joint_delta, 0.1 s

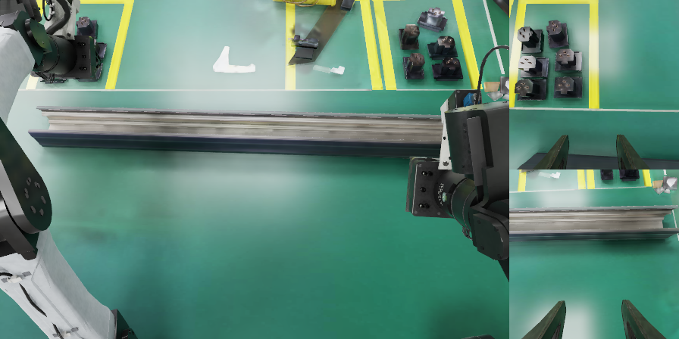R joints 13 54 49 -51 10 13, 248 -200 167, 58 -4 -82, -4 -100 1, 55. L joints 18 114 92 -34 9 16, 495 365 119, 58 2 -81, 0 -100 -2, 45. Camera -5 1 699, 44 7 -89, 4 -100 -6

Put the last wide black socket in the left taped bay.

R500500500500500500499 L499506506497490500501
